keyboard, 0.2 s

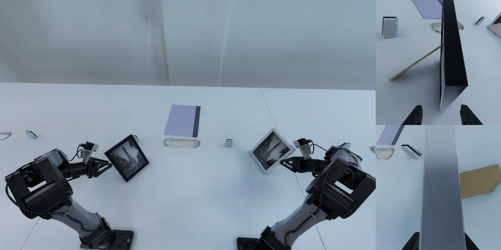R 456 711 414, -54 65 54, 84 46 30, 44. L -386 698 402, 73 48 49, 68 -44 -59, 45. Camera 828, -1 73 68, 100 1 0

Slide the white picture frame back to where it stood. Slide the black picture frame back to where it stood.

R> a3 w8 x1 L> d6 f1 w6 x1
